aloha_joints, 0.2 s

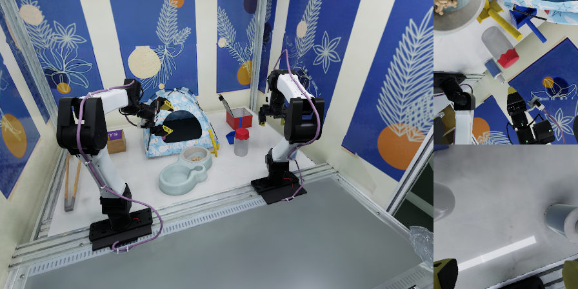R joints -17 55 61 -78 4 2, 171 -373 191, 27 -17 -95, -36 -93 6, 73. L joints -22 79 67 -40 49 -94, 267 60 242, 9 -85 -52, 78 -27 57, 93. Camera -586 180 670, 78 -30 -55, -35 -94 0
[-0.388, 1.380, 1.172, -0.694, 0.850, -1.633, 1.00, -0.299, 0.955, 1.071, -1.360, 0.075, 0.042, 0.79]

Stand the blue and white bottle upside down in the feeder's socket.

[-0.388, 1.380, 1.172, -0.694, 0.850, -1.633, 1.00, -0.478, 0.788, 0.944, -1.199, 0.134, 0.137, 0.75]
